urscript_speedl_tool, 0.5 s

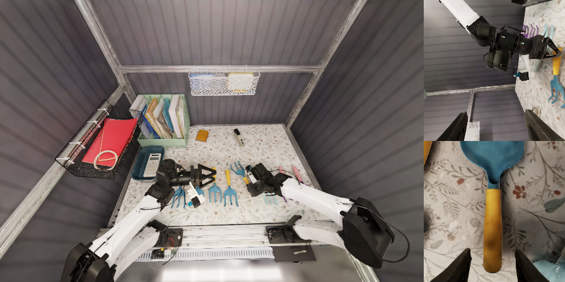R 226 759 274, -13 95 28, 91 0 42, 50. L -3 538 244, 99 6 11, -6 100 2, 67. Camera 796, -1 78 63, 100 1 0

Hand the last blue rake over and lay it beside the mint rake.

speedl(in_tool([-0.010, -0.001, 0.030, 0.01, 0.01, 0.00]), a=5) # right
rq_move(119) # right
speedl(in_tool([0.000, 0.000, 0.000, 0.00, 0.00, 0.00]), a=5) # left
rq_move(69) # left
